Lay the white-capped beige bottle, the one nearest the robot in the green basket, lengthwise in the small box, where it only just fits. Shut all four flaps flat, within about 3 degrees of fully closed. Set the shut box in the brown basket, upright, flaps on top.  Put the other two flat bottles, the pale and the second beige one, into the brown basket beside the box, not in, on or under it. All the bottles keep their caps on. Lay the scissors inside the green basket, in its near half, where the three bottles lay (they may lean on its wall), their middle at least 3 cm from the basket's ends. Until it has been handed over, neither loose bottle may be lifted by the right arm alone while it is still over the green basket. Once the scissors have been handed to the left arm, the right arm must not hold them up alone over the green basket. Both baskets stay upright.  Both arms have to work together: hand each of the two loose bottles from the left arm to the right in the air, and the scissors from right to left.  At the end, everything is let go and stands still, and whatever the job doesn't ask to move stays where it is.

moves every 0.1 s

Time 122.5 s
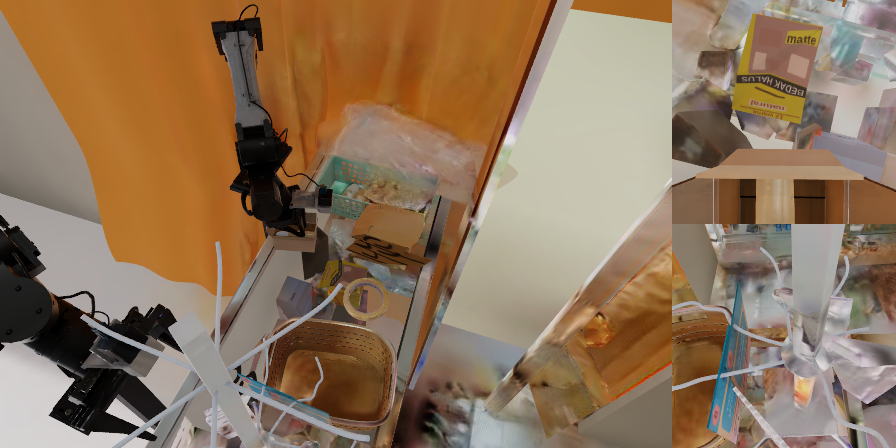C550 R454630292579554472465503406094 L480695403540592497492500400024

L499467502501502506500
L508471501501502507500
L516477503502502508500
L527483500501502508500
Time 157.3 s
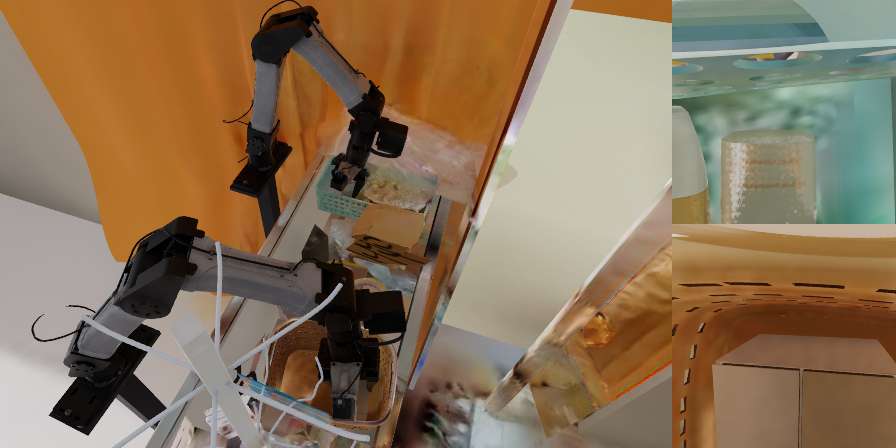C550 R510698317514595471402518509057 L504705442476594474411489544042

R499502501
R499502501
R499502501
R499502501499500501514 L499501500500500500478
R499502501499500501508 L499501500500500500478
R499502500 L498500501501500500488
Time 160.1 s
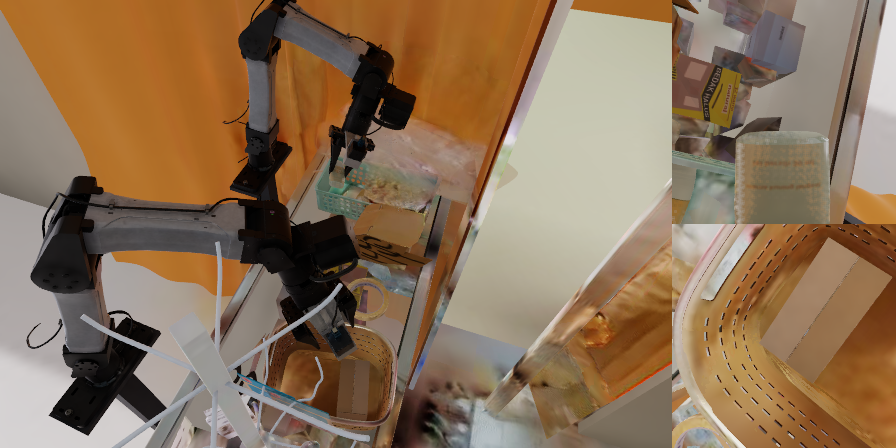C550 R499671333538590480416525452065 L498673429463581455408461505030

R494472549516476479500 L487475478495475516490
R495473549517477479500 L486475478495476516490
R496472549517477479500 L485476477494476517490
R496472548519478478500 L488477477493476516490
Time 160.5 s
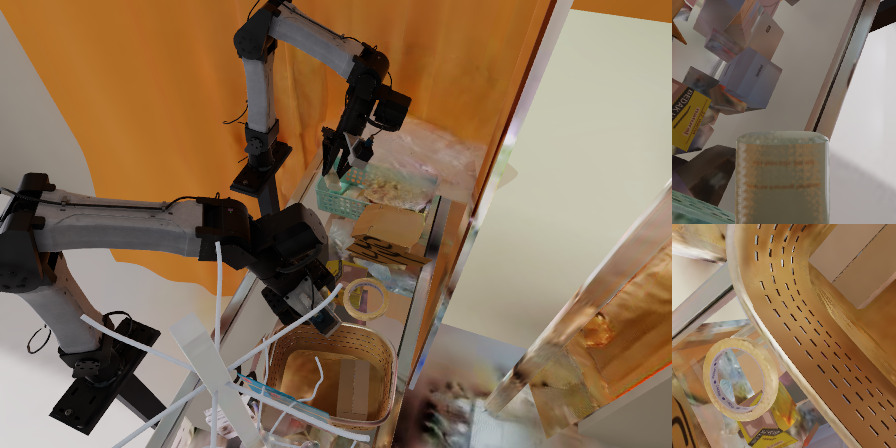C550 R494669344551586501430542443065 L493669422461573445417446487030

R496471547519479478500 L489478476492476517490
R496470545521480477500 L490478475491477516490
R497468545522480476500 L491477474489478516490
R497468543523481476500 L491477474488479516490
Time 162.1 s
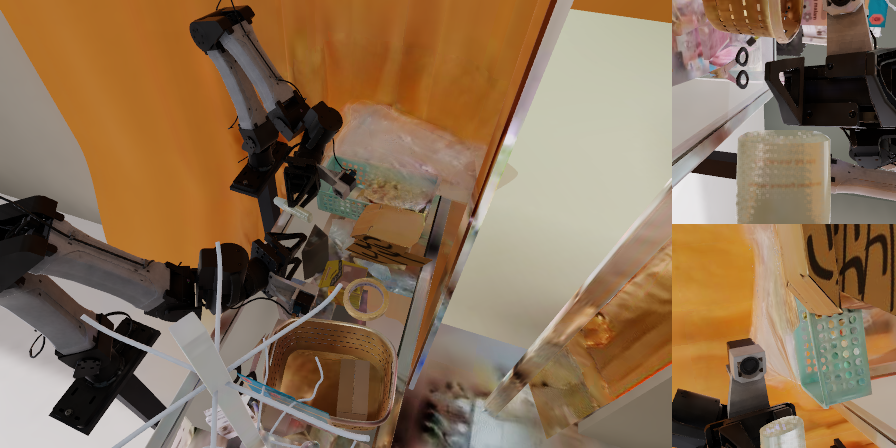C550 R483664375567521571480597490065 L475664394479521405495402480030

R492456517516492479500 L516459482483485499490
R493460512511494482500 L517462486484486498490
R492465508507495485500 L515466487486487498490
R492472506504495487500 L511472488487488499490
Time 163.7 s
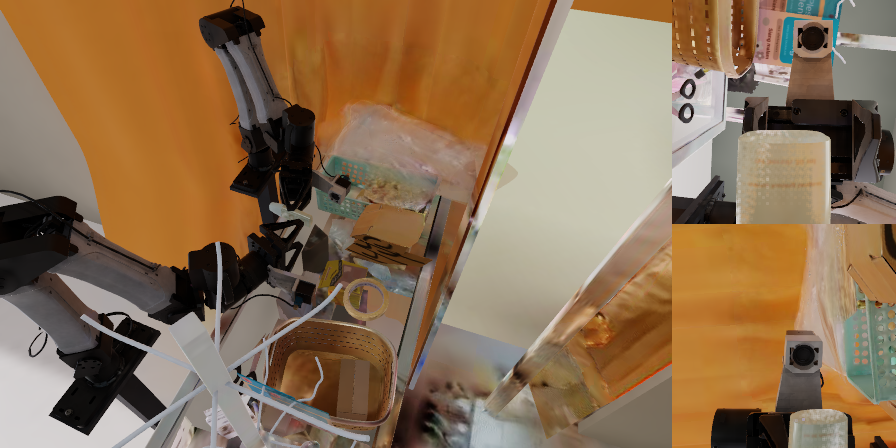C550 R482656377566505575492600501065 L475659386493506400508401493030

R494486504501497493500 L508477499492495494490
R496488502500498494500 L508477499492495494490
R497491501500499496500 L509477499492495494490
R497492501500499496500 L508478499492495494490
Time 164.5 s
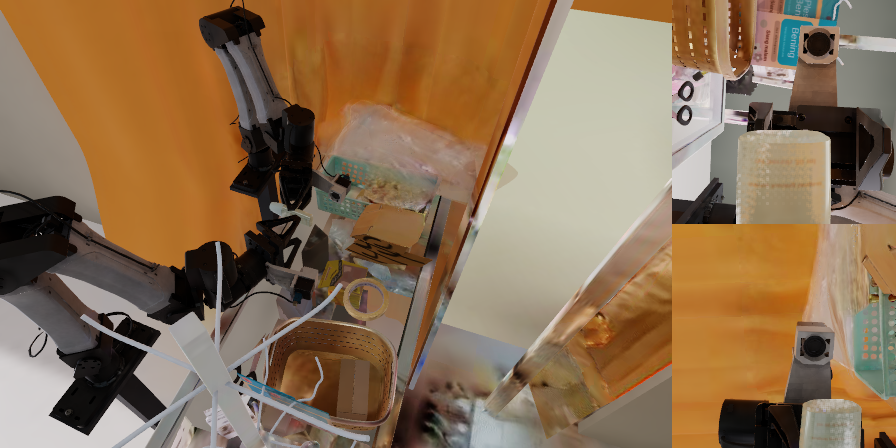C550 R481655378565502576495600501065 L476659386494506400507400494030

R498494500 L507479499493496495490
R499494500 L507480499494496495490
R499494500500500497500 L507481499494496495490
R499494500 L507481499494497495490
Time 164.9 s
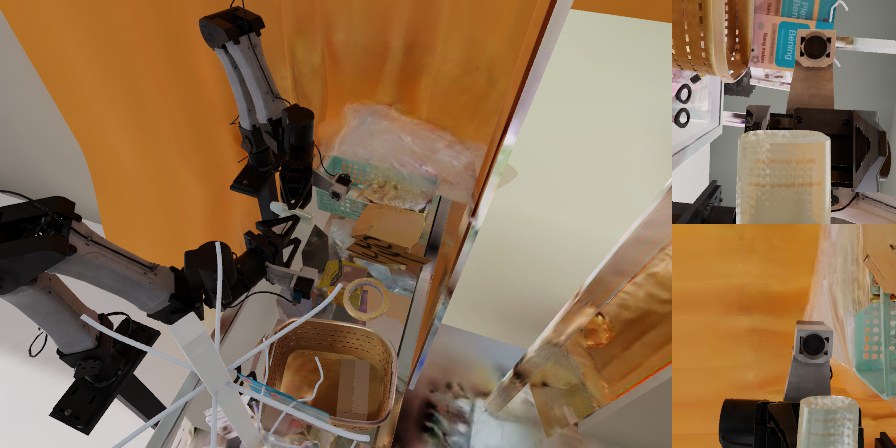C550 R481654378565502576495600502065 L476658386495505400507400494030

R499495500 L506481499494497495490
R499495500 L506481499494497495490
R499495500 L506481499494497495490
R499495500 L506481499494497495490
R502497509500500498509 L506481499494497495490
R505498516500500498509 L506481499494497495490
R508499520500500498506 L506481499494497495490
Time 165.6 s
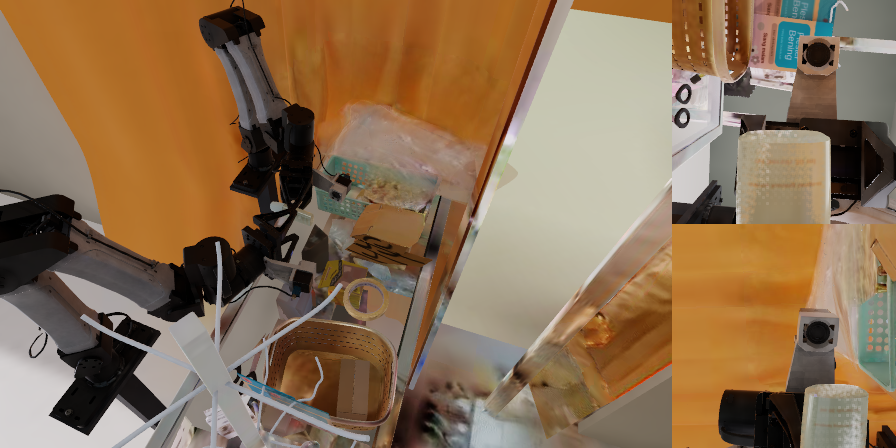C550 R479654382562501578496600502073 L476658386495505400507400495030

R512500513 L506481499494497495490
R515498509499504498500 L505482499494497496490
R514497507500504498500 L505484499495498496490
R514497508500503498500 L504489498497499497490
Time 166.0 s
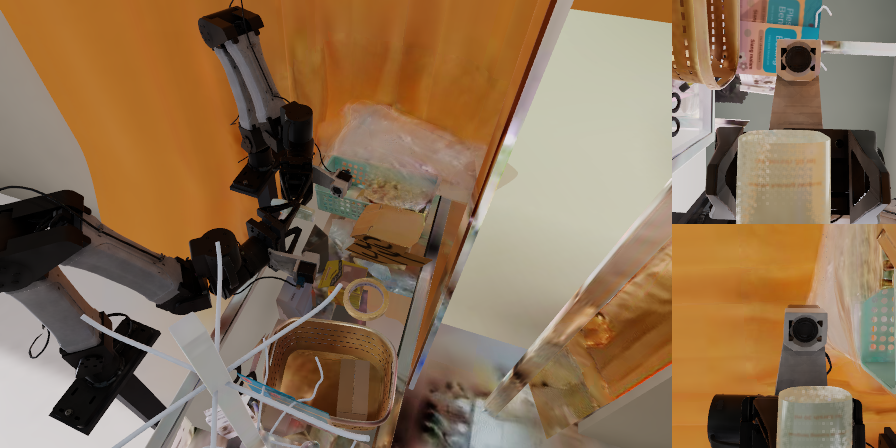C550 R481654386562501578496600502073 L477656386497502400505400498030

R513499508499503499500 L503492498
R512499507499503499500 L502492498
R512498507499503499500 L502493498
R512501507499503500500 L502493498
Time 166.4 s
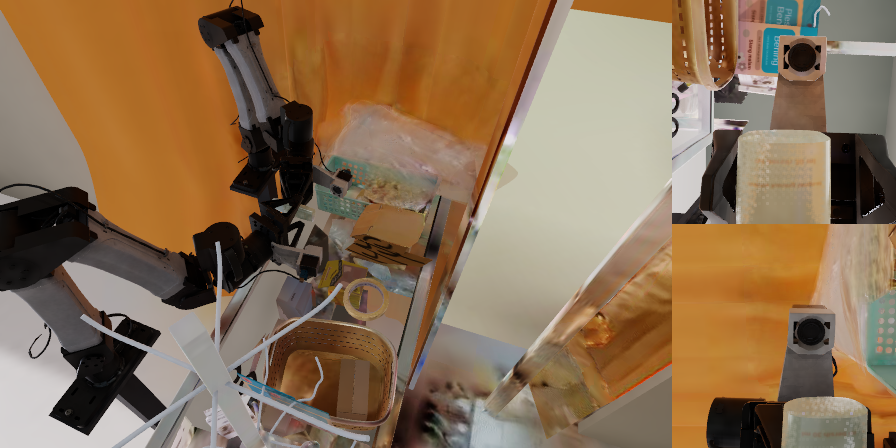C550 R482653389562500578498600502073 L477655386497502400504400498030

R511503504499503500500 L502493498
R510504501499503501500 L502493498
R509503499499503500500 L502493498
R509502499499503500500 L502495499
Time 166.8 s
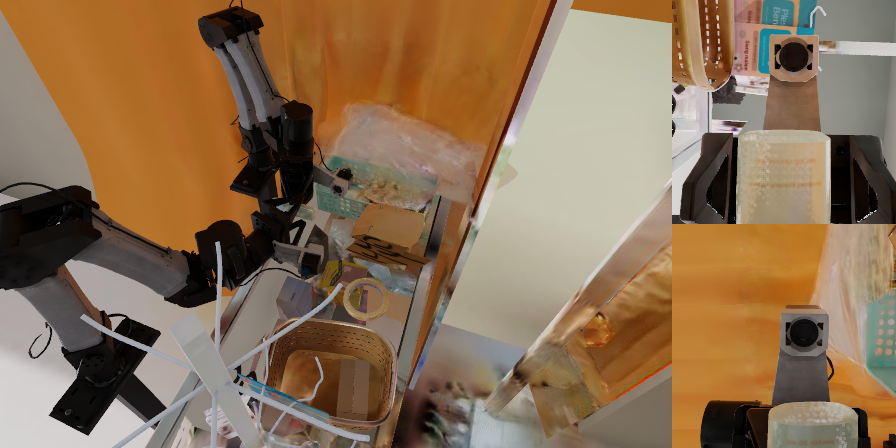C550 R482654390563500578497600502073 L477654386497501400504400499030

R509502499 L501497499
R509502499 L501497499
R509502499 L501497499
R508502500 L502497500
R507501499 L502497500
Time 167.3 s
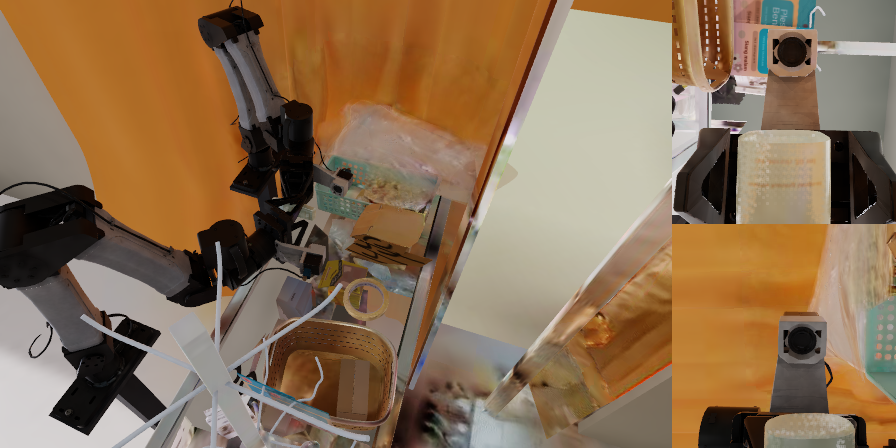C550 R484654390564501577497600501073 L477654386497501400504400499030

R504501499 L501497499
R503501500 L500497499
R503501500 L500497499
R503501500 L501497499
R502502500 L501498499
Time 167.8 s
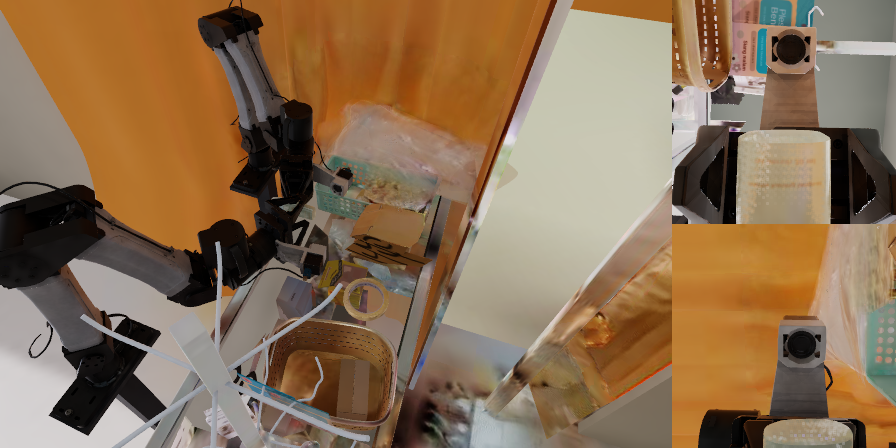C550 R484654389564500577498600501073 L477654386497501400503400499030

R502502500 L502498499
R502502500 L502498499
R501502500 L502498499
R501502500 L501499499
R501502500 L501498499
R501502500
R501502500
R501502500
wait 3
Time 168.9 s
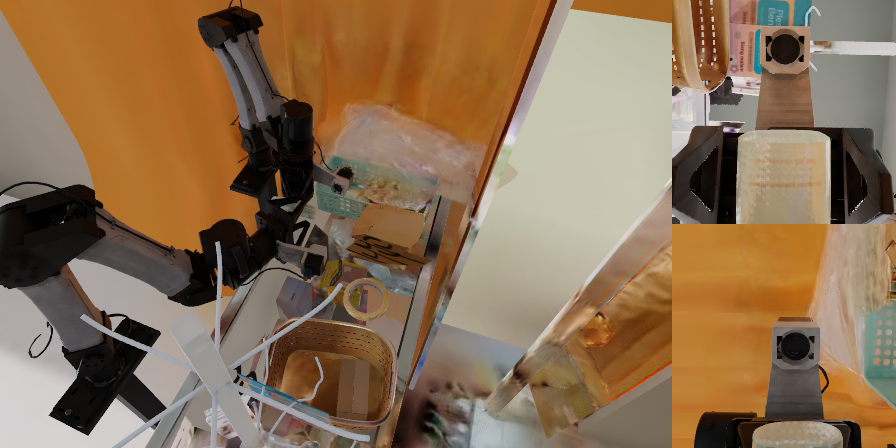C550 R485654389564501576497600501073 L477653386497500400503400500030

hold
hold
hold
hold
hold
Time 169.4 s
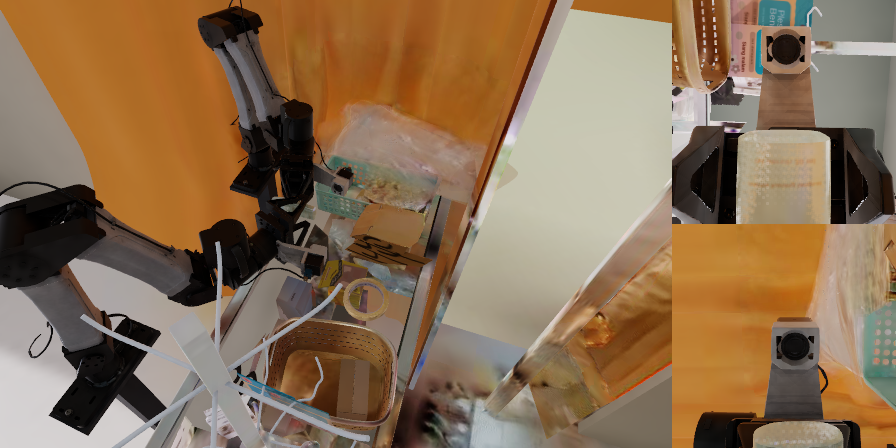C550 R485654389564501576497600501073 L477654386497501400503400499030

R500500500500500500460
R500500500500500500460
R500500500500500500464
R500501500500500500485
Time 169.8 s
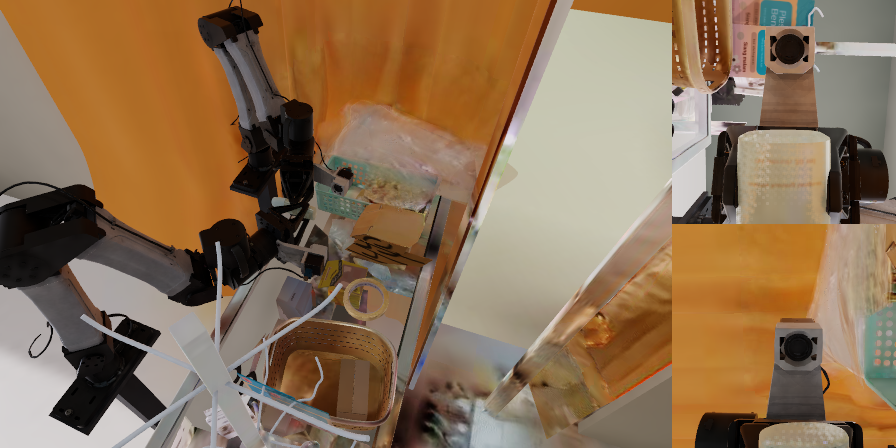C550 R485654389565501576498600501033 L477654386497501400503400499030

R500501500500500500487
R500501500500500500488
R500501500500500500488
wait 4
L500499500499500500516
L500499500499500500516
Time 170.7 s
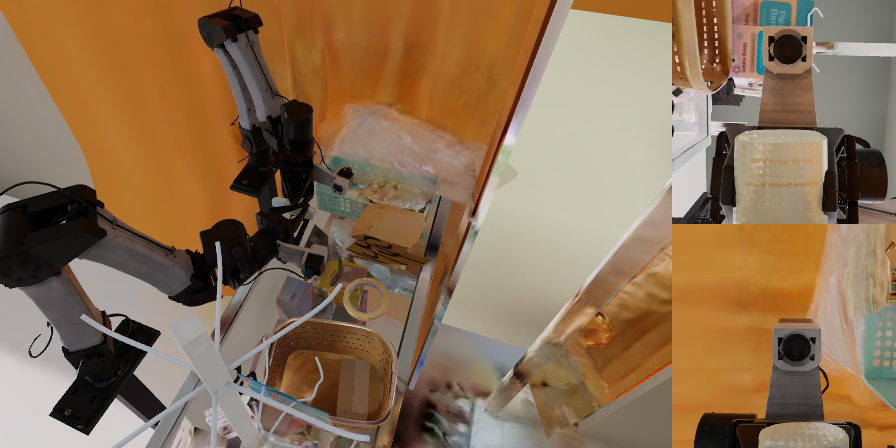C550 R485654389565501576497600501032 L477653386497500400502400499039

L500500500499500500511
R499498500 L500502500
R499498500 L500502500
R499498500 L500502500
R493498491499500501490 L504503514502501500500
R488499481497500501490 L509503528503503498500
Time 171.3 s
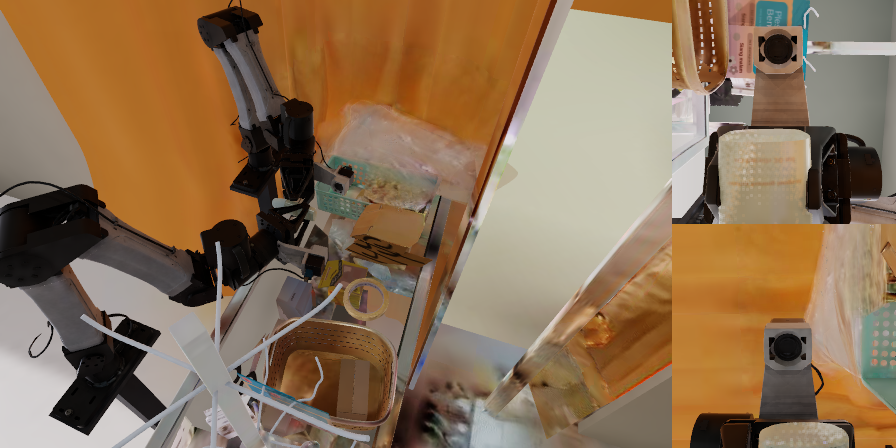C550 R485654389565501576497600500032 L479652387497500400501400500045

R484500475495500502490 L511504538504503497500
R488504473490500505490 L507509534509509493500
R494505477486500507490 L500520526516515492500
R498505481483499508490 L499524519520519491500
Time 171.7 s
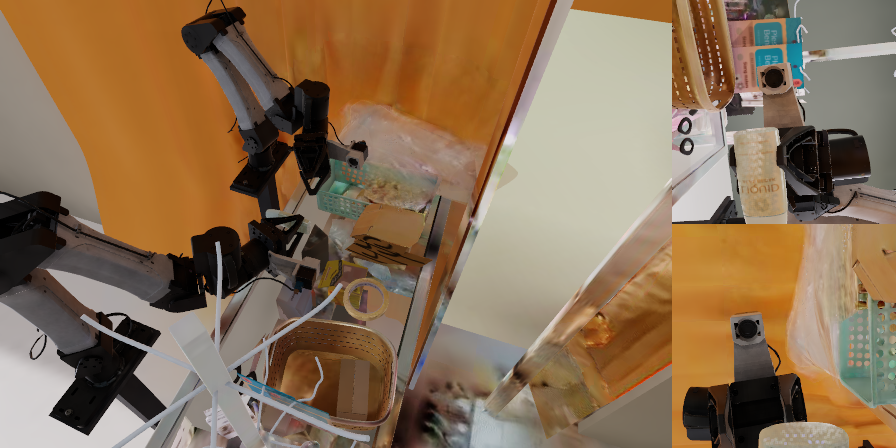C550 R483655381567511574493599491032 L486649397497505400487401496045

R502505483481499509490 L498525518521519490500
R503505484480499509490 L494529519521520491500
R502508483480499510490 L492534520522519493500
R500509482480499510490 L492533523523519493500
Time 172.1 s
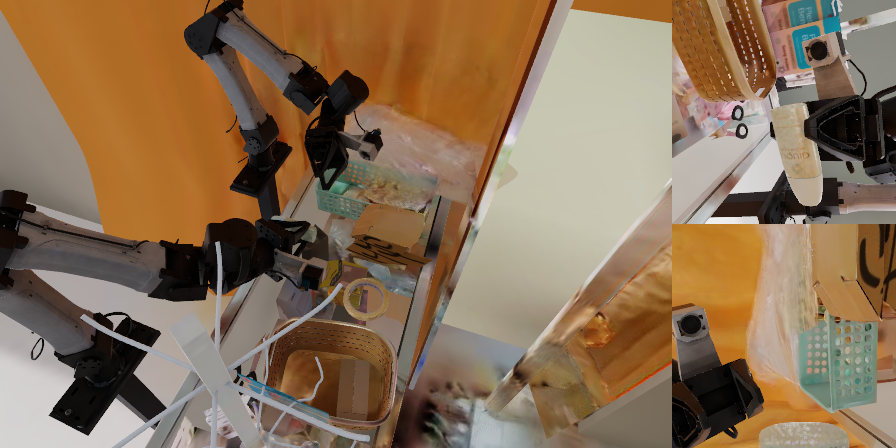C550 R486656377565530570486595473032 L491651400487523404468407482045

R501509480480500510490 L491528525522520492500
R501507479480500510490 L490525527522520490500
R501506478479501509490 L489524529522520490500
R502507476479501509490 L487524530521520490500
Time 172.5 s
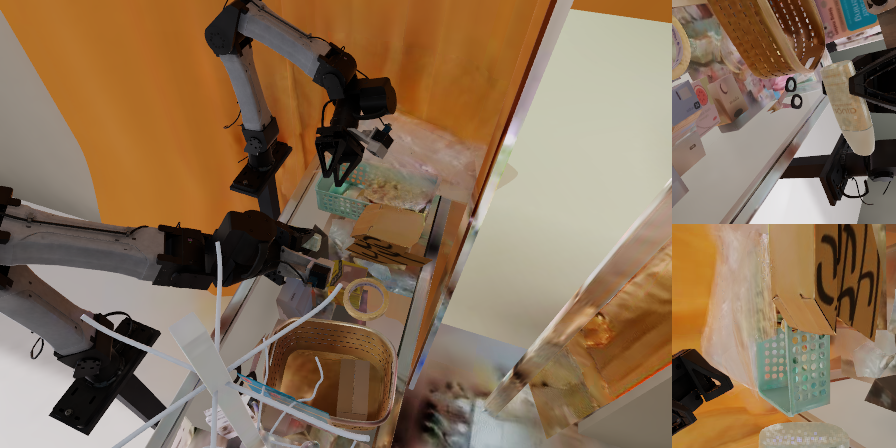C550 R488656372563547562480587455032 L495655405479544413447420473045

R501512475479501510490 L486523529519519491500
R501515474479501511490 L487522528518519491500
R500515473479500512490 L490520528517518491500
R501512473479500511490 L493519528516518491500
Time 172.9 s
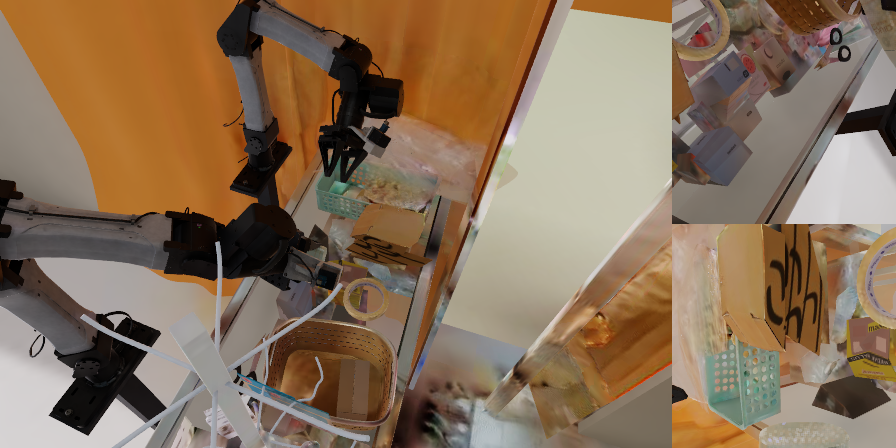C550 R491659366559563551473574439032 L497659412476561424428437472045

R501510472479499510490 L494518528516518491500
R499510471479499510490 L494519527515518492500
R498510470479498511490 L494519527514519492500
R498510469479498511490 L495519527514519492500
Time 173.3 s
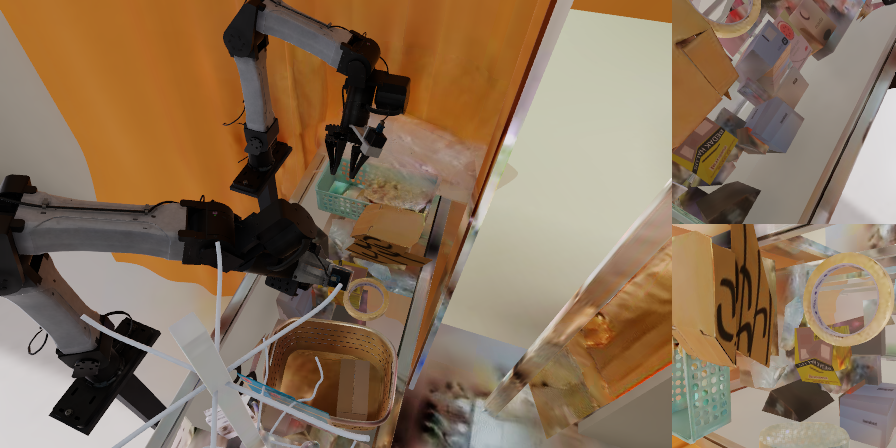C550 R493661359553576538469558425032 L501663418478574437413456479045

R498510468479497511490 L495519528513519492500
R497510468479497511490 L495519527512519492500
R496509467479497511490 L494519527512519492500
R496509467480496511490 L495519527511520492500
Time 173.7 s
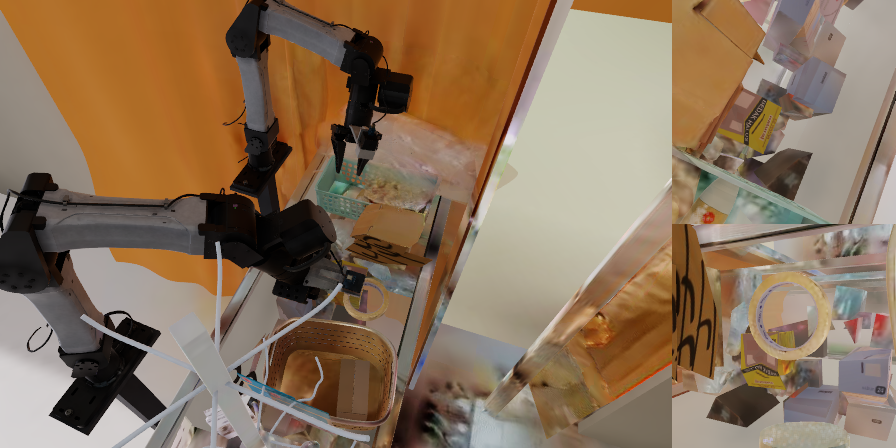C550 R495664352545586523469540414032 L505668424482584448404475493045

R495508467480496511490 L495519526511521492500
R495508466480495511490 L496519526510521492500
R495508466480495511490 L496520525510521492500
R495507465480495511490 L495521526509521492500
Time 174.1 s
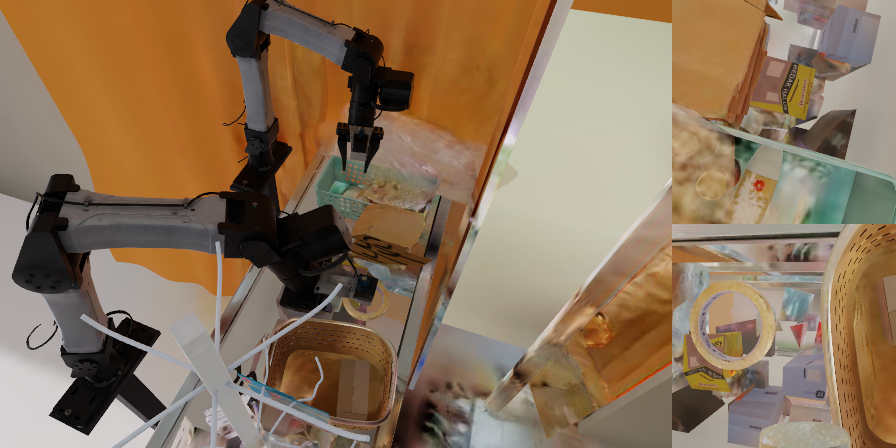C550 R497666344538592509472521406032 L509671431489590458401493511045

R495507465479495511490 L493523526509521492500
R494506466480496511490 L491522526509519493500
R493506469482496510490 L491518523508518494500
R493505472485497509490 L490514520507515495500
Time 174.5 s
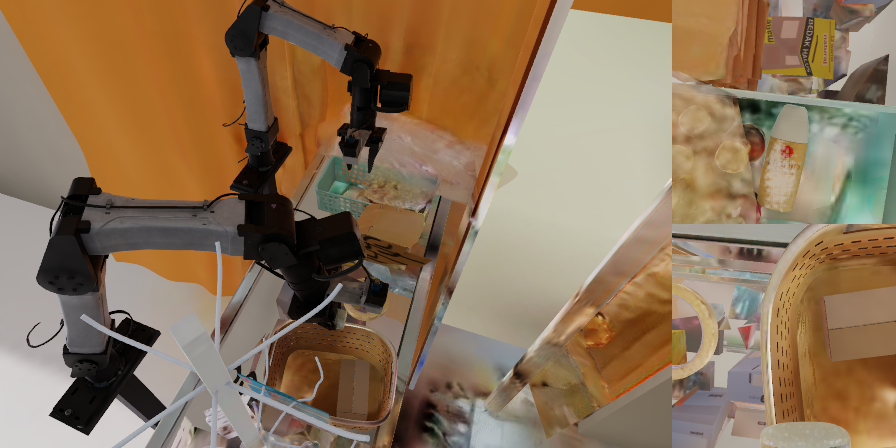C550 R498668336532595494477502403032 L513676436496594467405507529045

R492503479489499508490 L487511515505510499500
R493501481491500507490 L485512513505508502500
R493501483492500506490 L484511513504507503500
R493501483492500506490 L484512513504507503500
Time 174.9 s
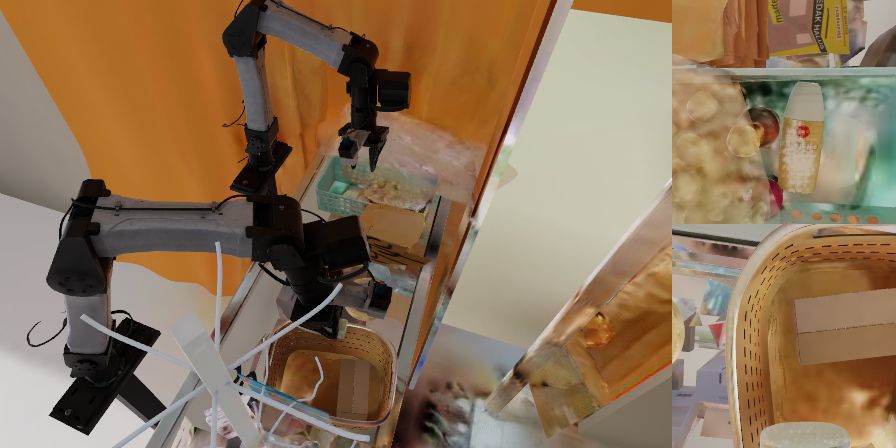C550 R498669332529595487479493402032 L515677439502595470409514538045

R494502482492500506490 L483513514504507503500
R495502482492500506490 L483512513504507503500
R495501483493500505490 L482512513504506504500
R493501486494501505490 L481510510503504506500
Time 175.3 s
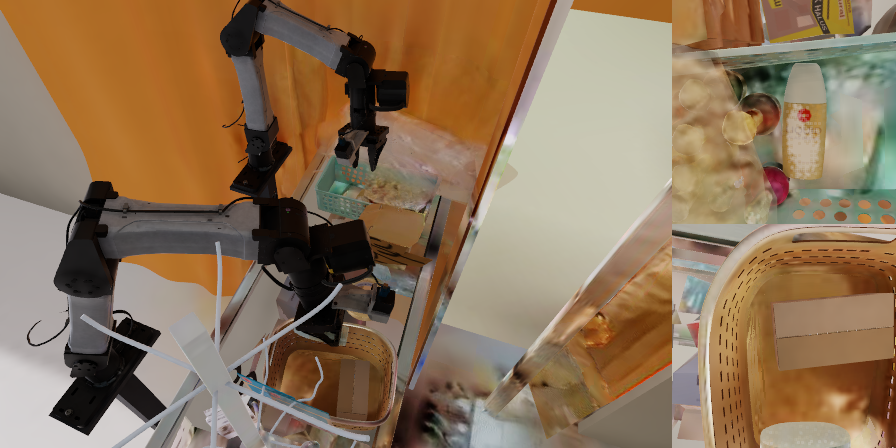C550 R499670329527595482482487403032 L516678441505596472412518545045

R493500489496502504490 L480509508503502508500
R493499491497502504490 L479509507502500509500
R493500493498502503490 L478509507502499510500
R493500493498502503490 L478509506502499510500
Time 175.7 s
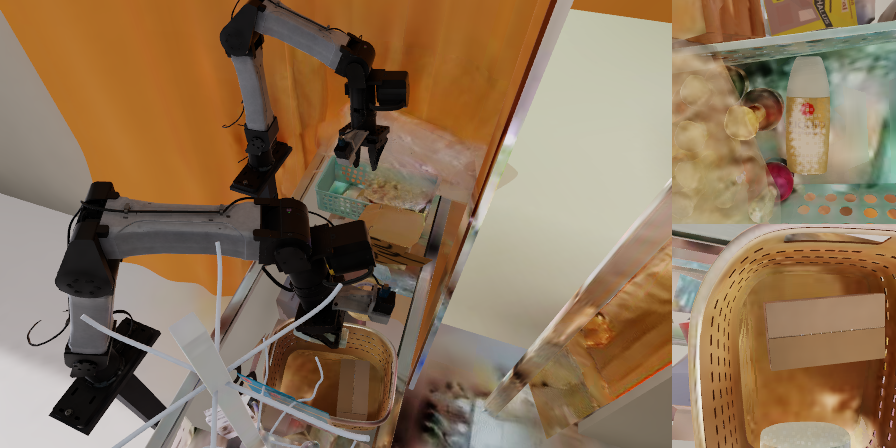C550 R499670328526595481482485403032 L517678441507596473413519546045

R493500493499502503490 L477509507502499511500
R493500493499502503490 L477509506502499511500
R493500494499502503490 L477509506501499511500
R493500494499502503490 L477509506501499511500
R493500494499503503490 L477509506501499511500
R493500494499503503490 L477509506501499511500
R493500494499503503490 L477509506501499511500
R493500494499503503490 L479507505501499510500
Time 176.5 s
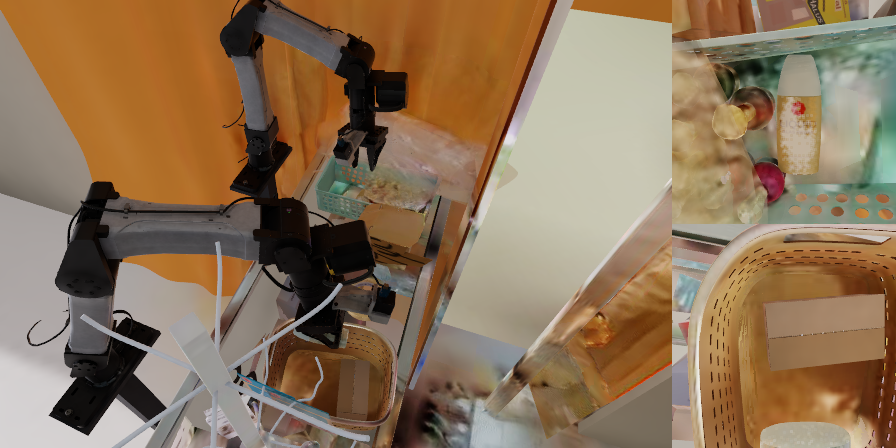C550 R499670328526595480482485403032 L515680443504596474413516546045

R493500494499503503490 L482505503501500508500
R494500494499502503490 L487502501500500506500
R496500495 L491501500500500504500
R498500497 L492501500500500504500
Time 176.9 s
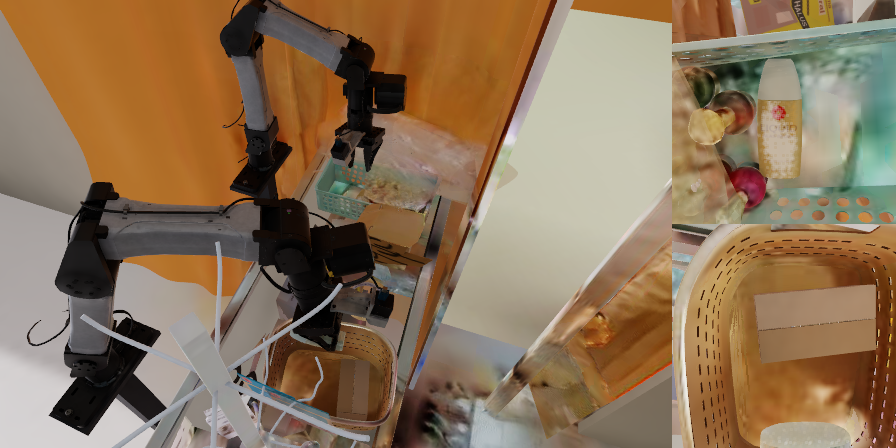C550 R497669327524595479482483403032 L513680443501597474412513546045

R499501499 L492501499500500503500
L492501499500500503500
L493501499499500503500
L493500499499500503500
L493500499
L493500499
L493500499
L493500499
R498514495497501500490 L494512495496501503500
R496528492494501501490 L495524491492501503500
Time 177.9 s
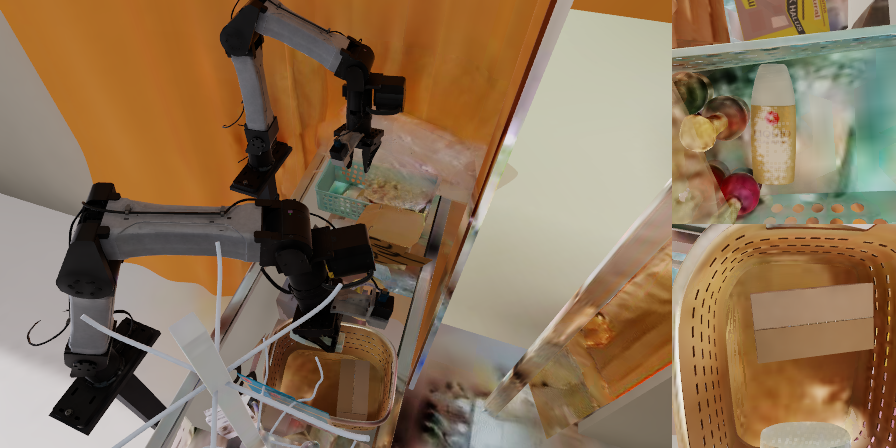C550 R497671326522595478481482403032 L512682443499596473412512546045

R495532491493501501490 L497525490492501502500
R496534489492501500490 L504527488491501500500
R501533487490500498490 L508529485490502498500
R502526489492500498490 L507526488492501499500
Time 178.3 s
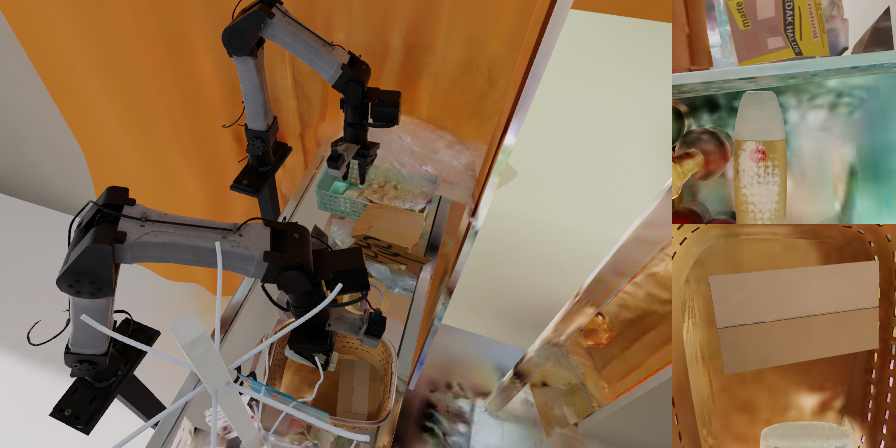C550 R494683323518594470481474405032 L510691440497594466412514546045

R502527488491500498490 L508525489494501499500
R503529486491499499490 L511521490495501498500
R501525488492499499490 L509518492496501499500
R500526487493499500490 L507519494
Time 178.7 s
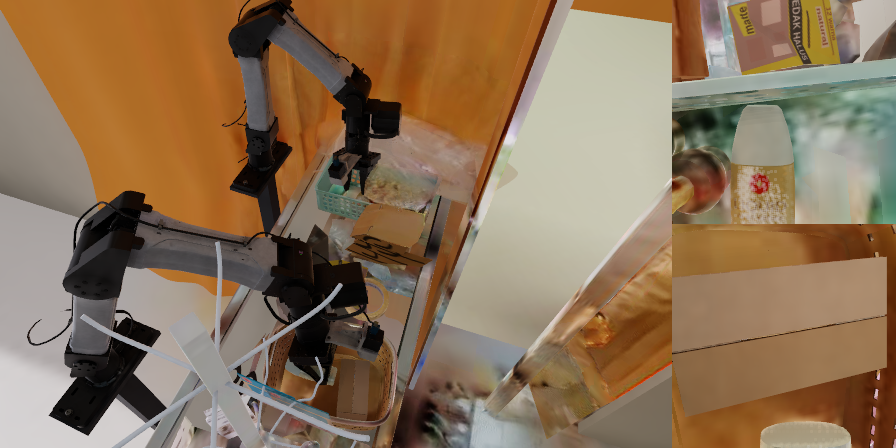C550 R494690319518591463480467408032 L511696438498593462412516545045

R500523487495498499490 L506519494
R500518489496498499490 L505517495
R499518490497498500490 L504515495
R500517491498498500490 L504512495
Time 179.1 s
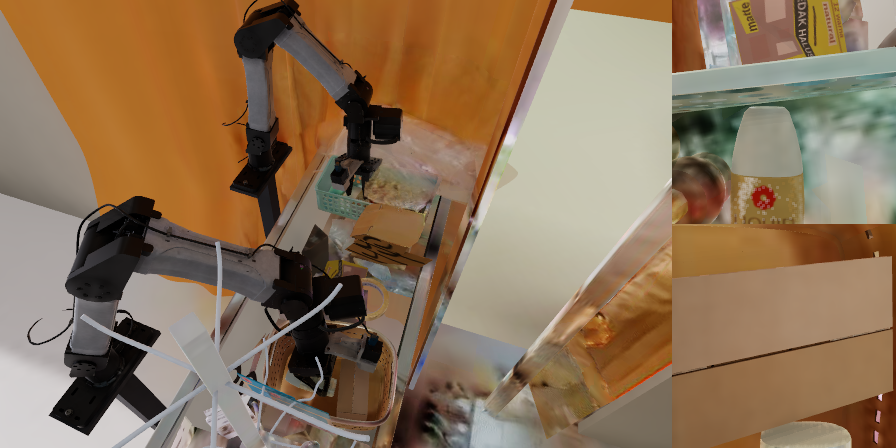C550 R494695316519590461479465409032 L513700438499592462413518545045

R498517492 L504512495
R497514494 L501511496
R497513495498498501490 L500510496
R498512496499497501490 L500509496
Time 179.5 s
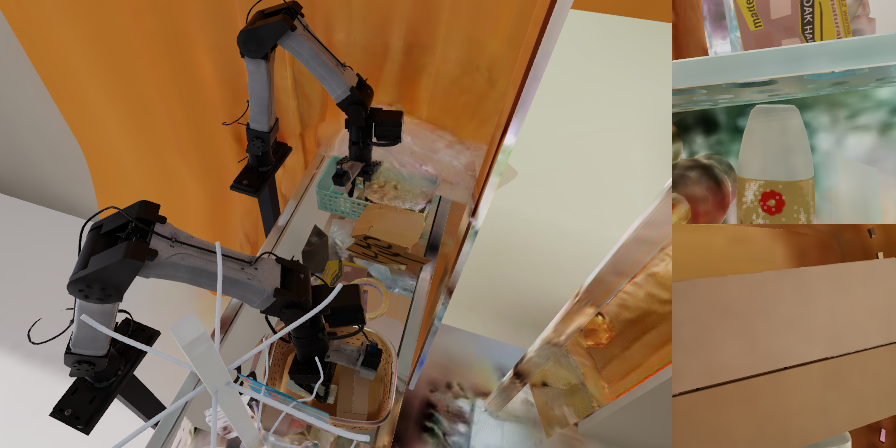C550 R494698315519590461479465409032 L514702438499592461413518545045

R497513495499497501490 L500509496
R495514494 L500510496
R495514495 L500510496
R496512497 L500509497
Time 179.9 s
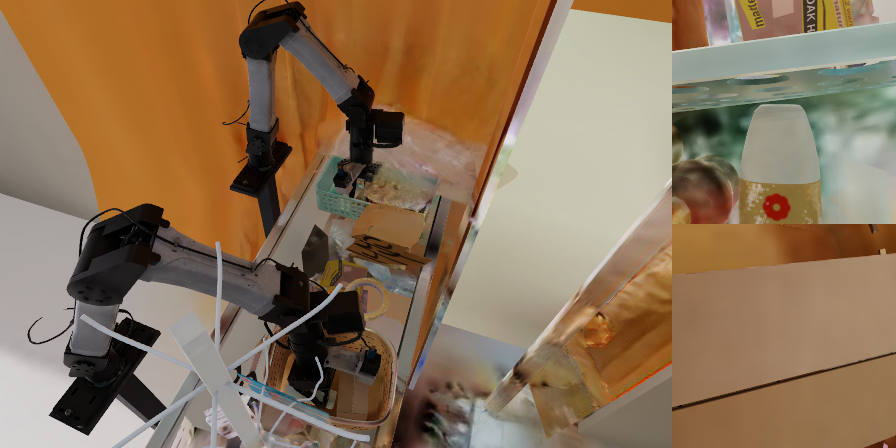C550 R494700313520590460479464409032 L515703437500592461413519545045

R497510499 L499508497
R497507500 L499507497
R497506500 L498507497
R496507500 L498507497
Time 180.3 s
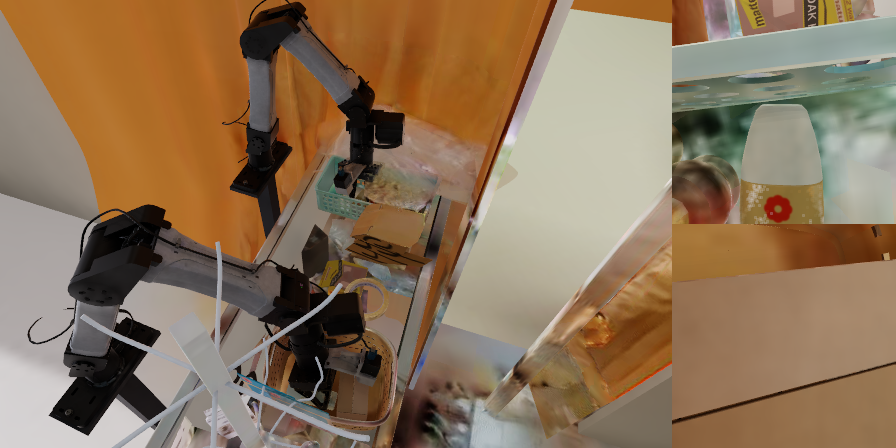C550 R494701313520589460479464409032 L515703437500592461413519545045

R495507500 L498507497
R495507500 L498507497
R495507500 L498507498
R495507500 L498505498
R495506500 L499502498
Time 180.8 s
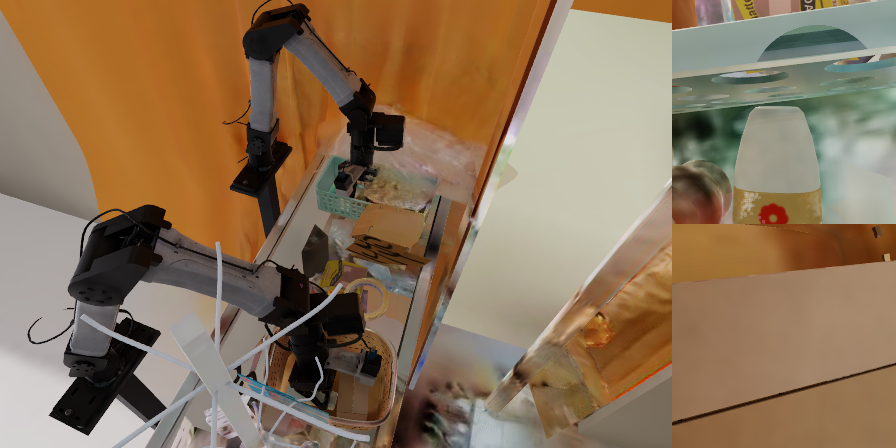C550 R494701313520589460479464409032 L515704437498592461413517545045

R495506500 L499501498
R495506500 L499501498
R495507500 L499501498
R495506500 L499501498
R496505500 L499501498
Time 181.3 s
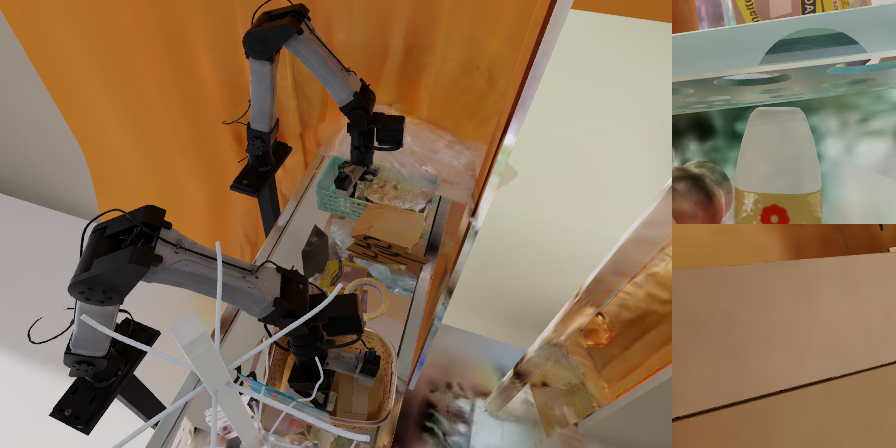C550 R494702313520590460480464409032 L515704437498592461413518546045

R497504500
R497504500
R497504500
R497504500
R497504500
R497504500
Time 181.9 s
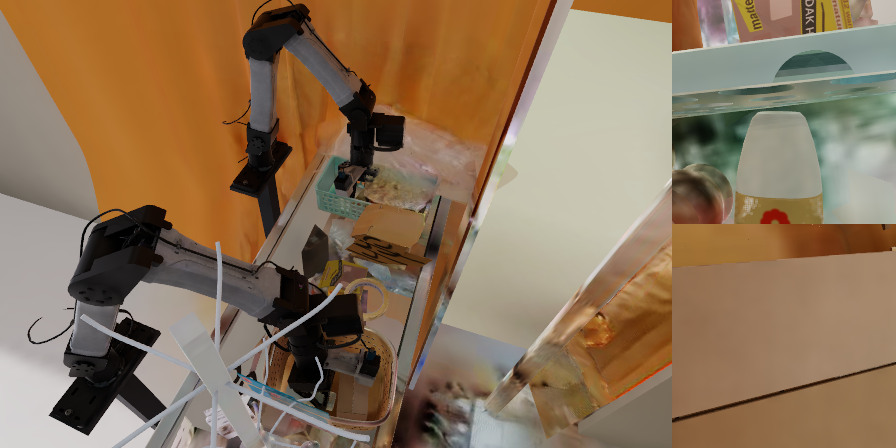C550 R493702312520590460481464409032 L515704437498592461413518545045

R498503500
R499502500
hold
hold
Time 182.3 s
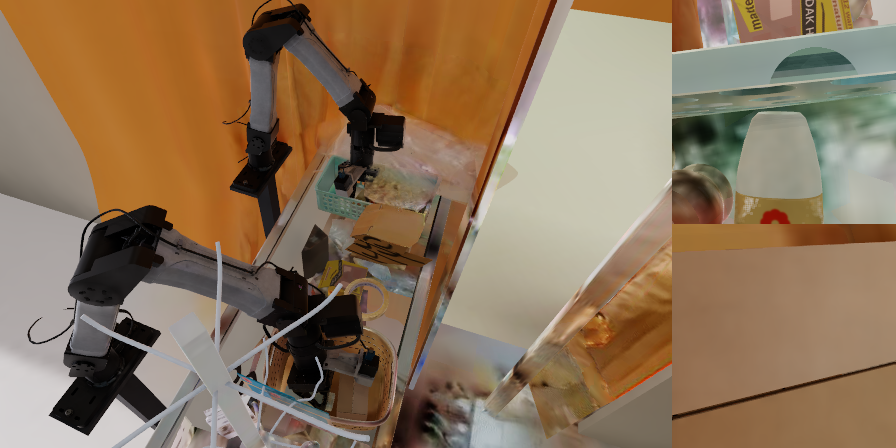C550 R493702312520590460481464409032 L515704437498592461413518545045

hold
hold
R499501500500500500528 L499501501501500500475
R499501500500500500528 L499501500500500500475
R499500500500500500520 L500500501500500500487
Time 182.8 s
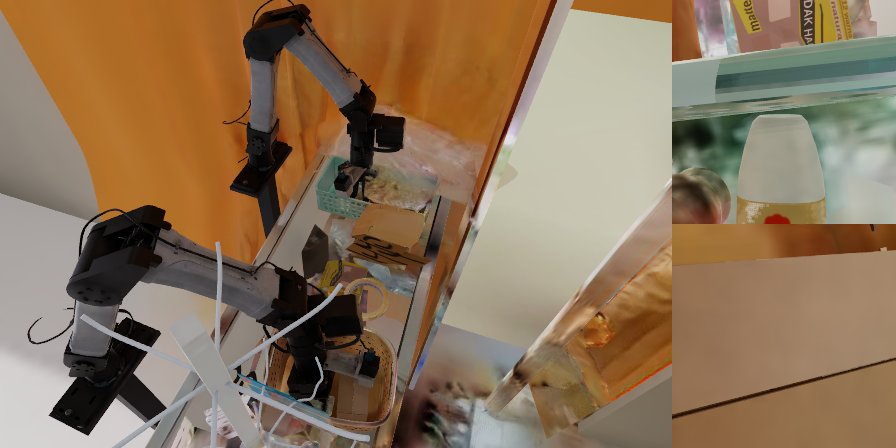C550 R493701311521588458481462410058 L514705436498592461413517545032

R498504504 L500499501500500500489
R498504505 L500499501500500499489
R498505505 L500499501500500499489
R499488512 L496481502
R501472520 L492462503
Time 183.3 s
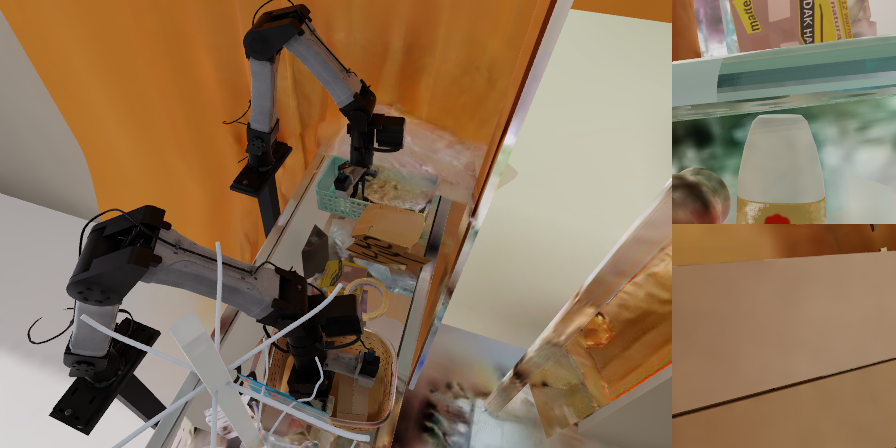C550 R493701311521588458481462410058 L514705436498592461413517545031

R503452527506500501500 L488444504
R507436533510501498500 L489430504
R504428537516501497500 L486427501498499497490
R498424538520502496500 L480431499496499499490
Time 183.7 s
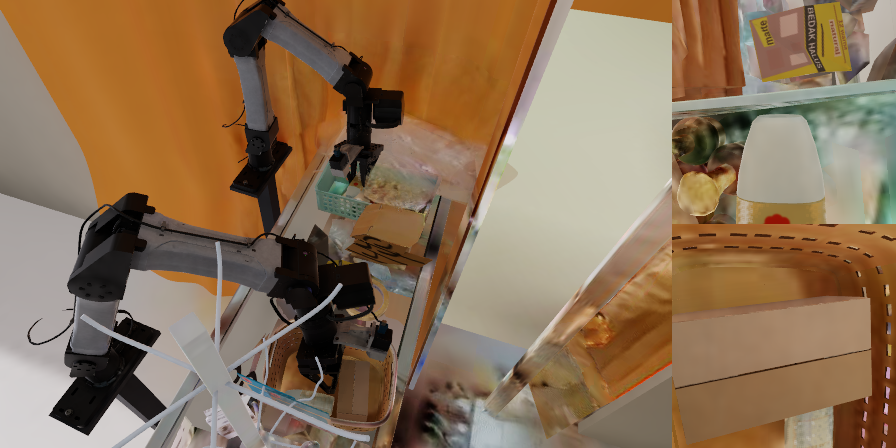C550 R498685319522591465481469407059 L512686436500592460413520545031

R491435541523504495500 L474444487489499499490
R487447544525506493500 L472452477482499498490
R483465545527508492500 L473461469477500496490
R484475545527510490500 L475468465474500495490
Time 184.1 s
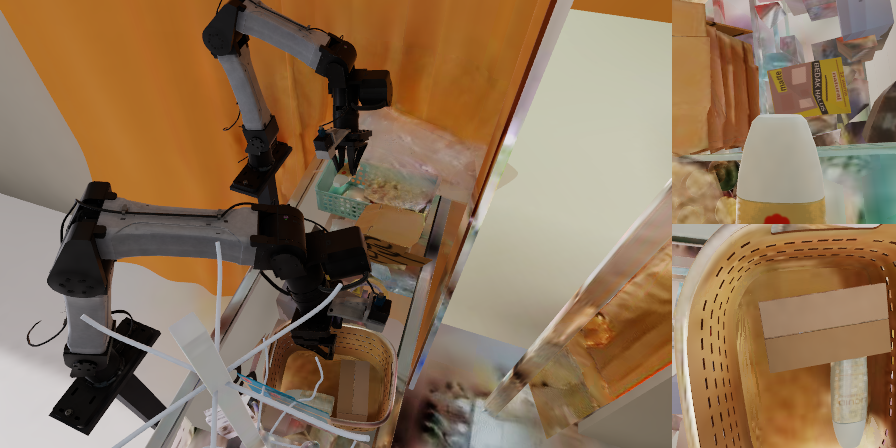C550 R497672329528595482474490404059 L504674430501585447413527542031

R487480544528511488500 L479472464473501493490
R491481544528512486500 L484471464471502490490
R496479545528512484500 L488469466471505487490
R499477545528512483500 L490468467472507485490
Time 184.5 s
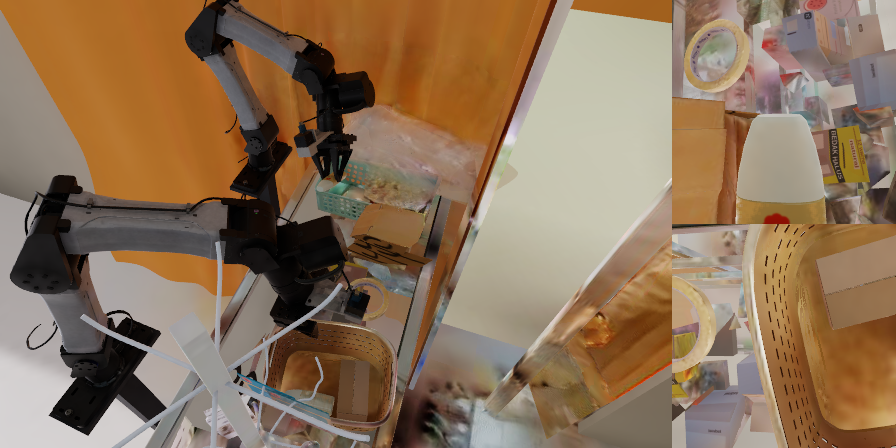C550 R492670339534594500463513408059 L496671420503571429416540537031

R501476545528511482500 L492469470473510483490
R502475544529510482500 L492470472474511482490
R502474543530508483500 L492471475474513481490
R503473543532506483500 L491471477475514480490
